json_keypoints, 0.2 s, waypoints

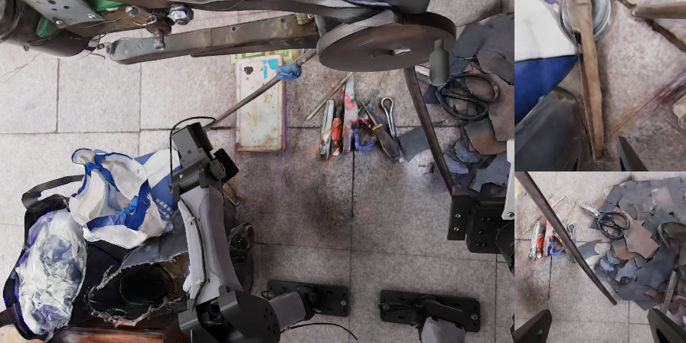R 276 -173 309, 49 2 -87, 1 -100 -2, 92. L 308 348 84, 2 37 -93, 60 -75 -28, 35. Camera 300 -1 855, 1 30 -96, 0 -96 -30
{"right": {"points": [216.8, -175.1, 413.8, 275.0, -116.7, 310.2, 276.4, -228.6, 308.3]}, "left": {"points": [304.9, 303.1, 195.7, 324.2, 327.0, 76.5, 291.3, 368.2, 92.1]}}

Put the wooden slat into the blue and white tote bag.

{"right": {"points": [216.6, -175.0, 413.9, 274.9, -116.6, 310.3, 276.3, -228.6, 308.5]}, "left": {"points": [307.7, 315.6, 181.2, 330.5, 337.5, 62.1, 294.5, 377.8, 75.7]}}
